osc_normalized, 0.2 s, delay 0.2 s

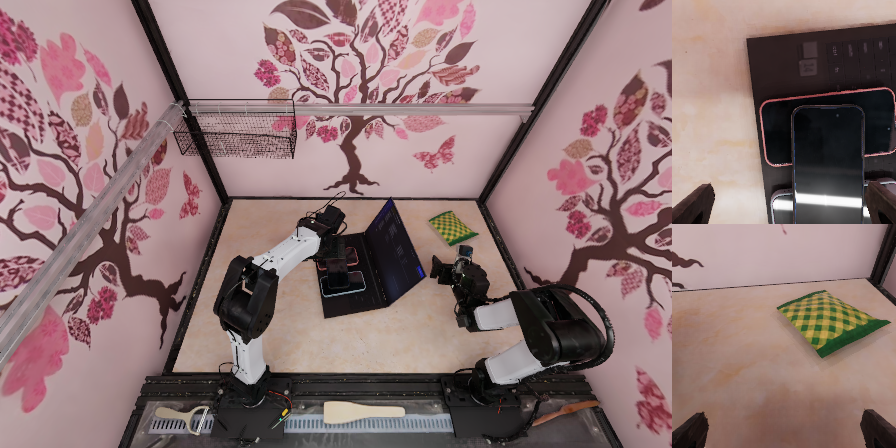R 370 -301 92, 95 -7 -30, -8 -100 -3, 93. L 388 126 110, 40 0 -92, 7 -100 3, 93. Camera -124 90 870, 64 -1 -77, -1 -100 0

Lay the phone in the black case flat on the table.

[0.000, 0.000, 0.000, 0.000, 0.000, 0.000, -1.00, -0.009, -0.055, -0.016, 0.000, 0.064, 0.005, -1.00]
